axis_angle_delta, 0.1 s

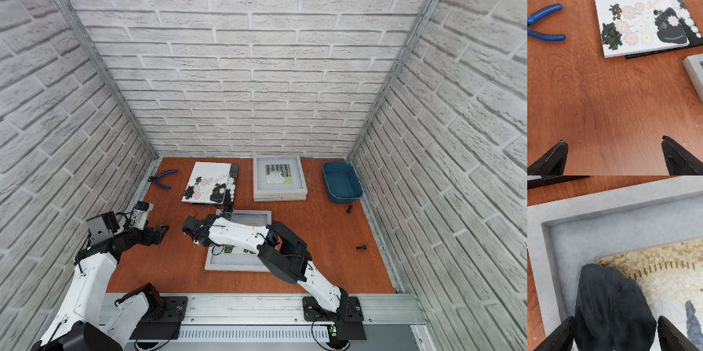R 253 89 46, 42 -10 -90, -23 -97 0, 74. L 255 351 123, 69 -15 -71, -21 -98 0, 83. Camera -45 -57 802, 63 -1 -78, 0 -100 1

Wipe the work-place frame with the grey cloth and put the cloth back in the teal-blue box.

right position: -1.0 3.5 -0.3; rotation: 0.19 0.95 0.25 3.1; gripper: 6.8
left position: 0.0 0.0 0.0; gripper: 8.2
